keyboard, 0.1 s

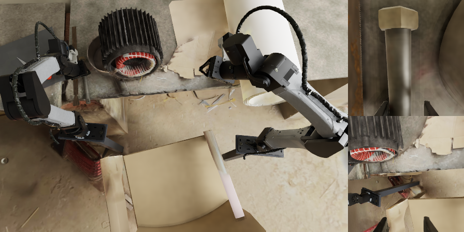R 114 654 345, -55 75 37, 81 58 3, 40. L -424 926 472, 13 95 30, 96 -20 21, 38. Camera 947, 0 96 27, 100 0 0

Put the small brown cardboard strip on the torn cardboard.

R> d6 f9 w4 l4 x6 L> a2 r8 s1 x1
